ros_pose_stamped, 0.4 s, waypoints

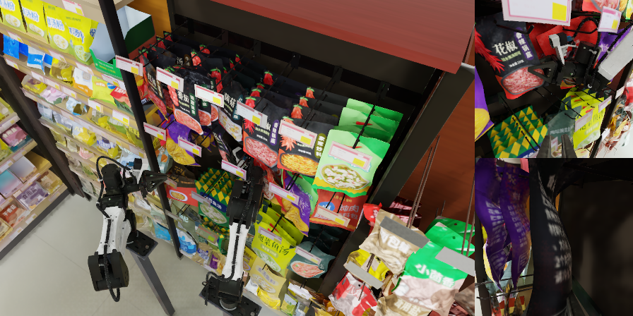R 447 47 1195, 36 93 11, 92 -37 10, 20. L 196 178 1243, 75 -66 -1, -66 -75 10, 9. Camera -302 -446 2273, 54 33 -77, 52 -85 0
right_pose: {position: {x: 0.4469, y: 0.0471, z: 1.1954}, orientation: {x: -0.531, y: -0.405, z: -0.635, w: 0.389}}
right_gripper: {position: 0.0197}
left_pose: {position: {x: 0.1959, y: 0.1780, z: 1.2428}, orientation: {x: 0.677, y: -0.220, z: 0.644, w: 0.281}}
left_gripper: {position: 0.0092}

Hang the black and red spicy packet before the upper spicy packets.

right_pose: {position: {x: 0.4063, y: 0.0612, z: 1.1894}, orientation: {x: -0.475, y: -0.462, z: -0.629, w: 0.407}}
right_gripper: {position: 0.0027}
left_pose: {position: {x: 0.1959, y: 0.1781, z: 1.2429}, orientation: {x: 0.677, y: -0.220, z: 0.643, w: 0.281}}
left_gripper: {position: 0.0100}
